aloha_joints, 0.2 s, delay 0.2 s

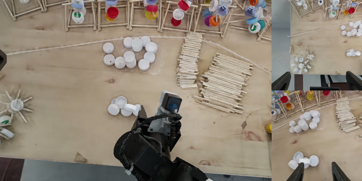R joints 58 75 28 -1 40 56, 252 -37 89, 82 8 -57, -10 -96 -28, 48. L joints 12 76 99 -85 5 11, 272 272 315, 47 2 -88, 0 -100 -2, 94. Camera 107 -9 699, 31 2 -95, 7 -100 0
[0.212, 1.334, 1.725, -1.477, 0.084, 0.198, 1.00, 1.007, 1.312, 0.488, -0.020, 0.700, 0.970, 0.51]

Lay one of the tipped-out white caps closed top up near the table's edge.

[0.212, 1.334, 1.725, -1.477, 0.084, 0.198, 1.00, 1.070, 1.522, 0.521, 0.199, 0.840, 1.065, 0.50]
